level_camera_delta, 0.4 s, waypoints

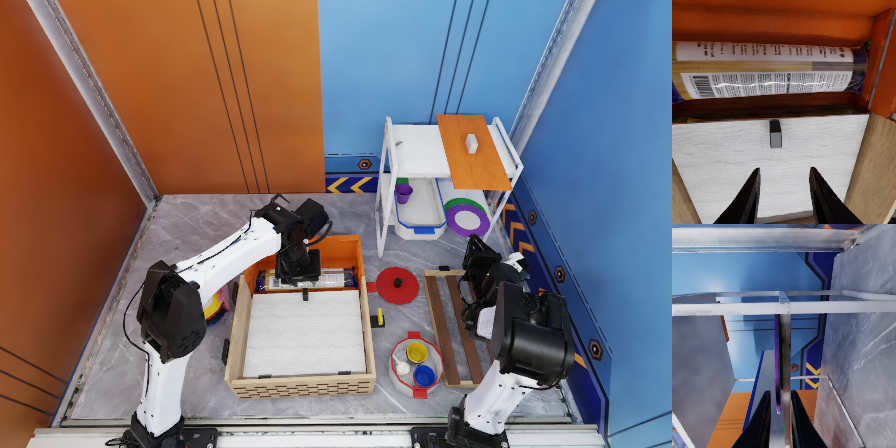R 346 726 568, 4 3 100, -2 100 -3, 16. L -81 759 472, 12 99 8, 99 -12 4, 40. Camera 891, -1 76 65, 100 1 0

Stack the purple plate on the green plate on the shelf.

R501496501501499500499 L500501502501500500499
